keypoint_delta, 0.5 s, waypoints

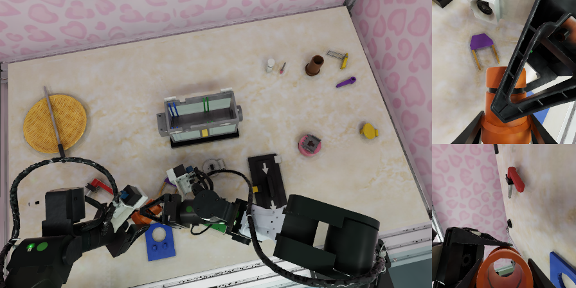R -158 687 25, -97 23 -2, 23 97 -13, 48. L -180 687 7, 56 80 23, 67 -27 -69, 46. Camera 767, 0 96 28, 100 0 0

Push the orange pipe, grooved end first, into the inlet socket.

R544490501501505501499496502 L500500500492504508507497493
